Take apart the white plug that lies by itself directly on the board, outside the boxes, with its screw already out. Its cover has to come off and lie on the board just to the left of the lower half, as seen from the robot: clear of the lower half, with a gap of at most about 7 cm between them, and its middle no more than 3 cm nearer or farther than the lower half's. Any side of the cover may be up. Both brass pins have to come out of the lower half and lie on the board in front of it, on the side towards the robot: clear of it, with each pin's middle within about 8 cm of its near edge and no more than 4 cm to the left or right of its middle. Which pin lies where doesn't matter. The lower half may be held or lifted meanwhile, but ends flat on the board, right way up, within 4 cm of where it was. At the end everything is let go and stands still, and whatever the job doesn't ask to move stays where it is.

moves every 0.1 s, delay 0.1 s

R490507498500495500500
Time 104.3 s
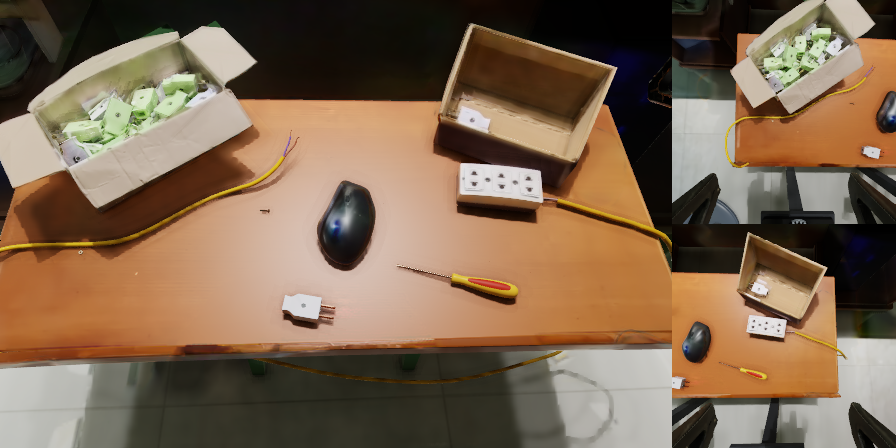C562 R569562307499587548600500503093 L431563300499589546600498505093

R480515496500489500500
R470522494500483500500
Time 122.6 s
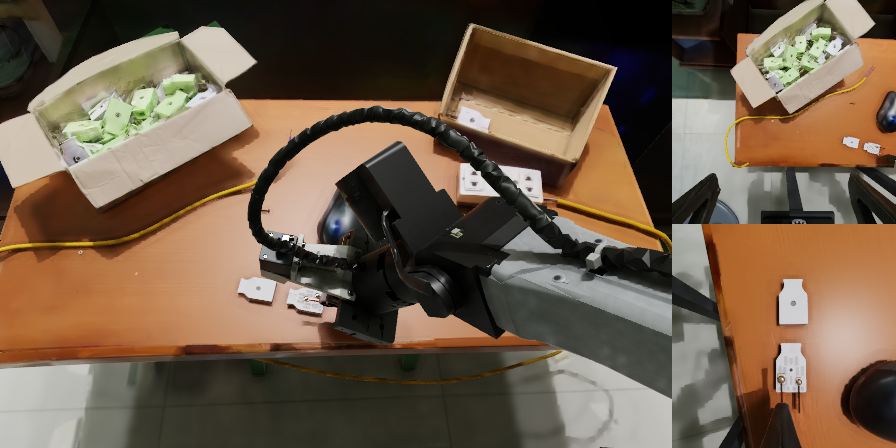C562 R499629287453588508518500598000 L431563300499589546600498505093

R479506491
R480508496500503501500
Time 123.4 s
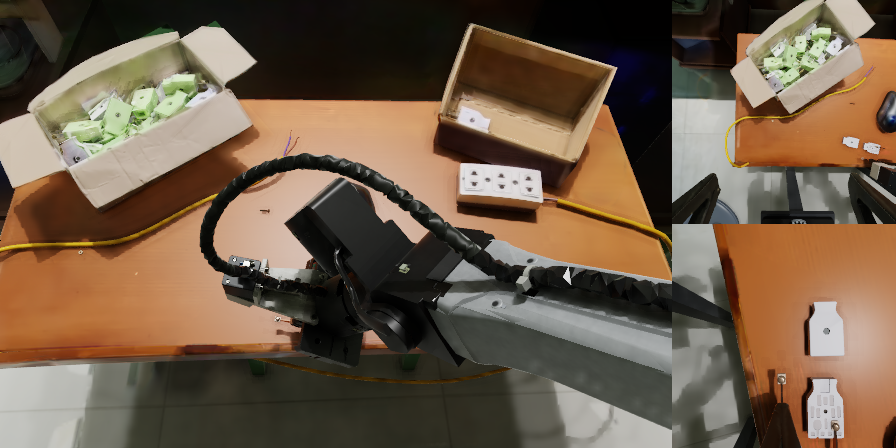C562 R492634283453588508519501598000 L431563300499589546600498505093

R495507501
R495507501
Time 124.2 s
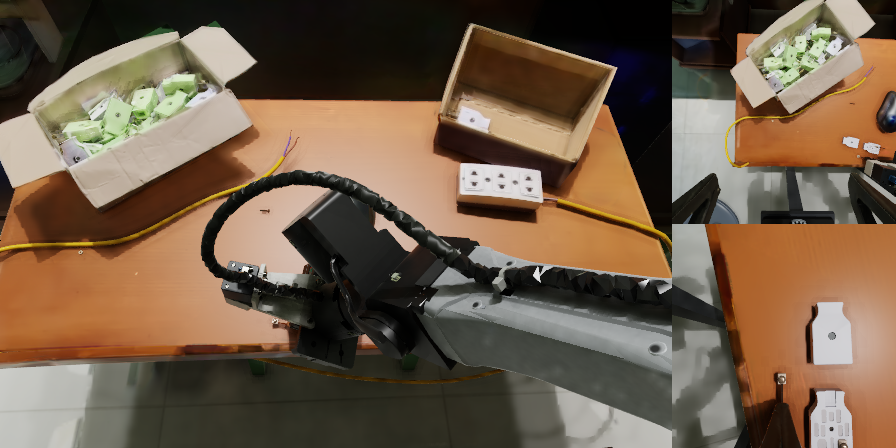C562 R491637284453588509519501598000 L431563300499589546600498505093

hold
hold
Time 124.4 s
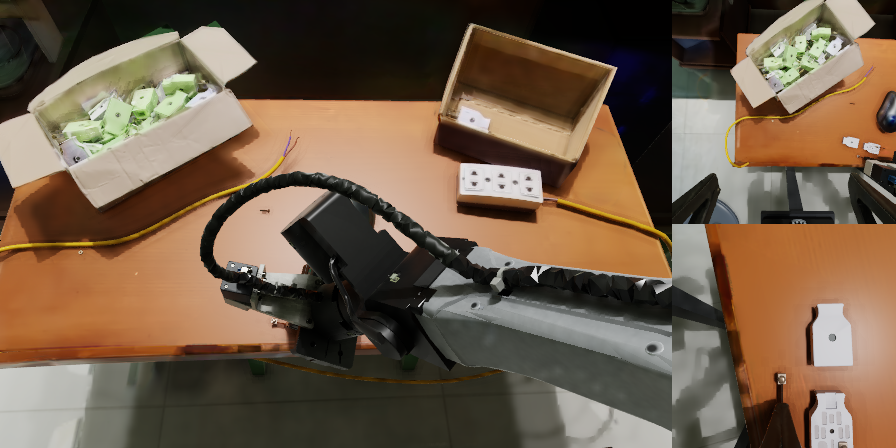C562 R491637284452588509519500598000 L431563300499589546600498505093

hold
hold
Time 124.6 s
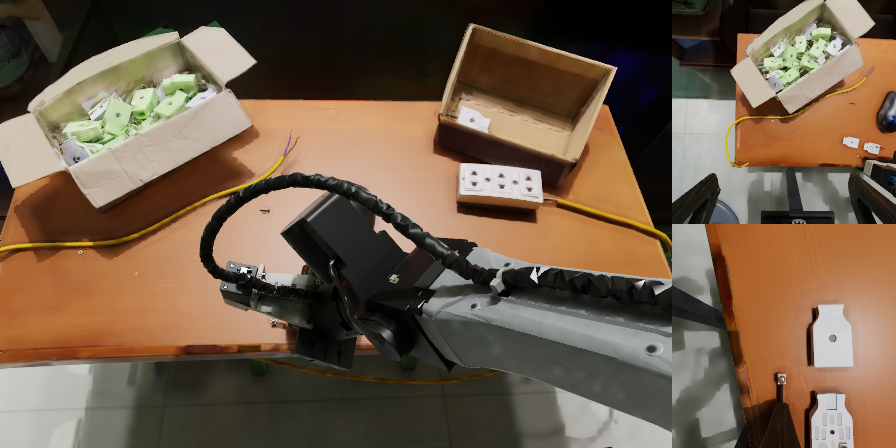C562 R490637284452587509519500598000 L431563300499589546600498505093

R501500500500500500514
R501500500500500500512
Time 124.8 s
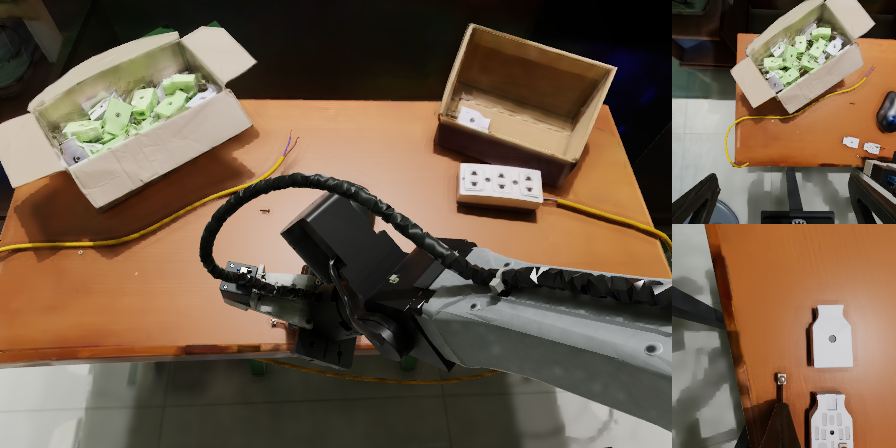C562 R490637284452587509519500598001 L431563300499589546600498505093

R500500500500500500509
hold
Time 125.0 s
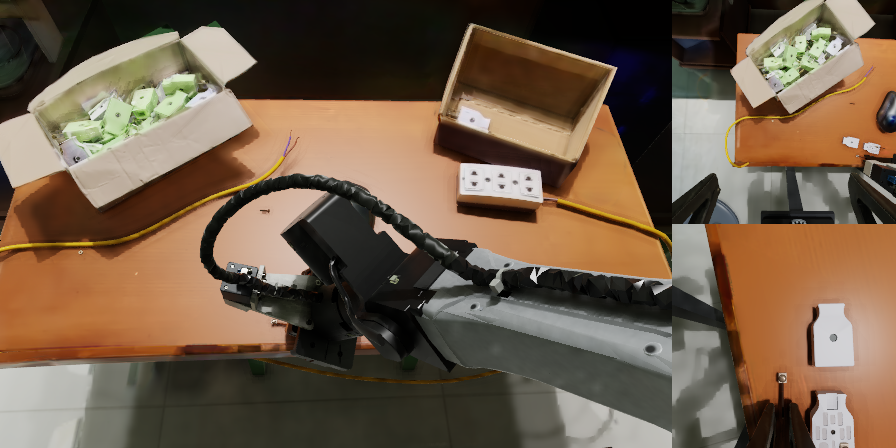C562 R490637284452588509519500598012 L431563300499589546600498505093

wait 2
R500493500
R500487500
R500478500
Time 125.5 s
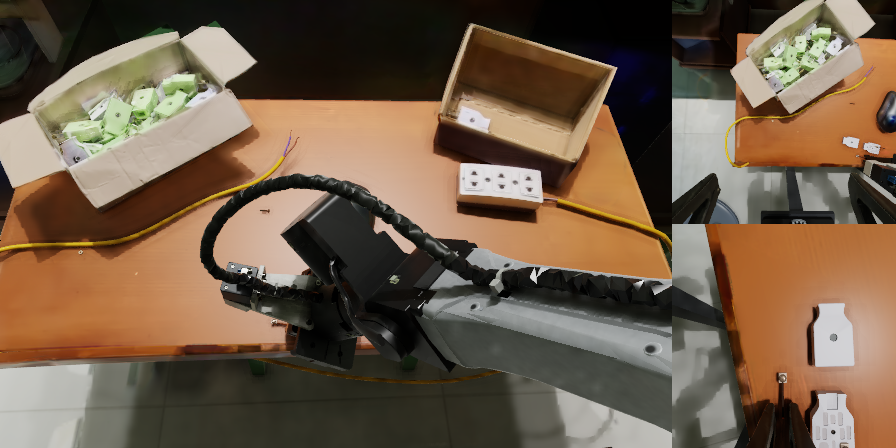C562 R491637283453588509519500598012 L431563300499589546600498505093

R499469501
R503466506
